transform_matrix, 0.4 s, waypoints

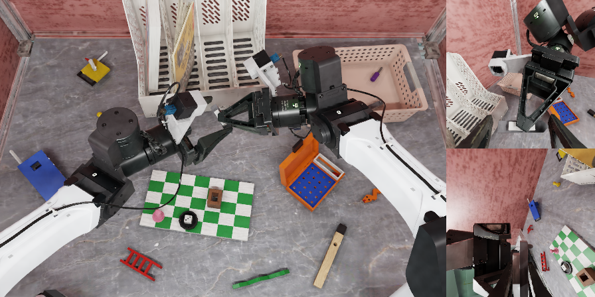R 350 -3 247, 0 97 -26, 25 -25 -93, 16. L 344 16 263, 54 -83 -13, -84 -53 -11, 64. Camera 12 -6 847, 42 1 -91, 2 -100 -1
right matrix: 0.967 0.254 0.005 0.350 0.062 -0.252 0.966 -0.003 0.247 -0.934 -0.259 0.247; gripper: 0.016
left matrix: -0.024 -0.839 0.544 0.344 -0.169 -0.533 -0.829 0.016 0.985 -0.112 -0.129 0.263; gripper: 0.064

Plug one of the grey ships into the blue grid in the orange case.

right matrix: 0.967 0.256 0.004 0.351 0.064 -0.256 0.965 -0.003 0.248 -0.932 -0.264 0.246; gripper: 0.000
left matrix: 0.015 -0.845 0.534 0.343 -0.186 -0.527 -0.829 0.017 0.982 -0.087 -0.165 0.253; gripper: 0.066
